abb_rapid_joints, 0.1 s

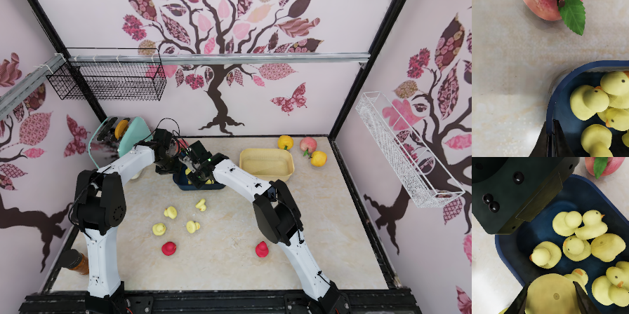R joints 42 135 118 -39 -1 -10, 438 100 86, 40 39 -83, 78 -62 8, 43. L joints -11 127 102 -44 3 -12, 501 205 51, 34 -10 -93, 2 -99 12, 6. Camera -64 -53 796, 65 -1 -76, -2 -100 0
T_ROB_R: MoveAbsJ [42.4,135.3,118.3,-39.4,-1.2,-9.9], vmax, fine, tool0;
T_ROB_R: g_MoveTo 43.4;
T_ROB_L: MoveAbsJ [-10.6,127.1,102.0,-44.3,2.8,-12.3], vmax, fine, tool0;
T_ROB_L: g_MoveTo 5.7;

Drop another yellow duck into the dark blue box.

T_ROB_R: MoveAbsJ [42.1,135.7,120.0,-38.6,-0.1,-9.3], vmax, fine, tool0;
T_ROB_R: g_MoveTo 0.0;
T_ROB_L: g_MoveTo 0.1;
